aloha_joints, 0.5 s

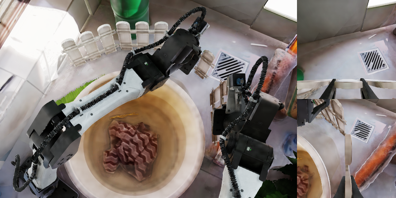R joints 13 109 106 -56 -14 -20, 457 -75 216, 44 35 -83, 61 -79 -2, 7. L joints -14 118 97 -19 -7 -6, 567 99 175, 78 -6 -62, -8 -100 0, 38. Camera 198 -18 1016, 19 14 -97, 59 -81 0
[-0.246, 2.055, 1.701, -0.328, -0.129, -0.103, 0.40, 0.224, 1.907, 1.856, -0.975, -0.246, -0.355, 0.07]

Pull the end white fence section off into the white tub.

[-0.246, 2.055, 1.701, -0.329, -0.143, -0.114, 0.28, 0.150, 1.781, 1.929, -1.044, -0.379, -0.384, 0.00]
